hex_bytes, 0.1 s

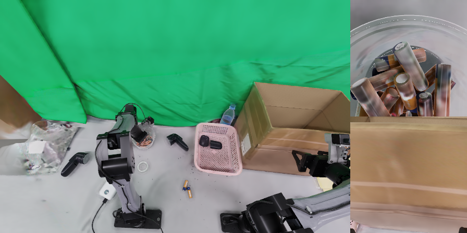R 488 508 243, 2 53 85, 100 1 -3, 92. L -179 765 451, 15 98 17, 75 0 -67, 5. Camera 817, 1 78 63, 100 -1 0

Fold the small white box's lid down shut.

80080080080080080000082580176E8118047FCFFF
